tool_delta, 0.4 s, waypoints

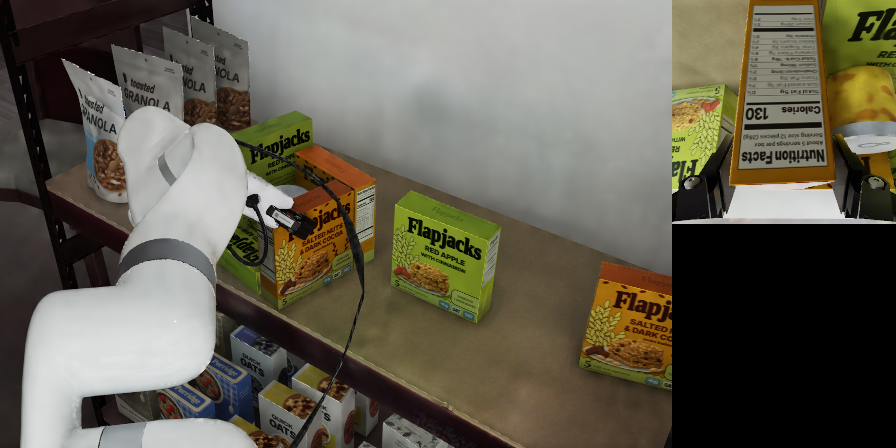R -65 610 915, 54 70 47, -65 0 76, 63. Camera 744, 0 56 83, 100 0 0

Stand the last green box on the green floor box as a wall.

R500500463500500500502
